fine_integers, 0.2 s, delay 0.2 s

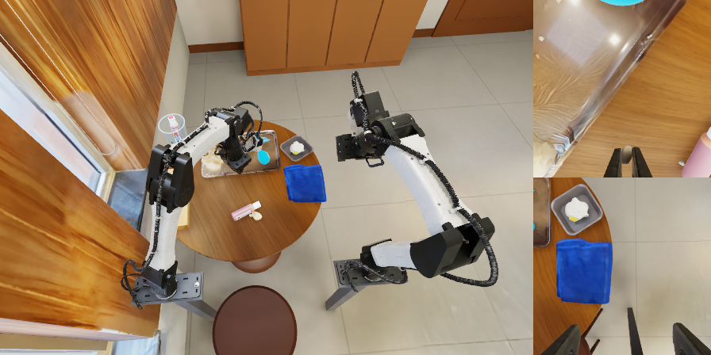R 284 -262 249, 47 0 -88, 0 -100 0, 69. L 367 78 73, -4 -7 -100, -79 -61 8, 8. Camera -193 2 900, 53 -2 -85, -7 -100 -3
28390,-26237,24886,-30436,46,-7618,6917,36737,7826,7278,27462,-13422,-60,829

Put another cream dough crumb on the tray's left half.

28377,-26241,24913,-30436,51,-7628,6946,43717,9728,6961,30640,-9061,993,220
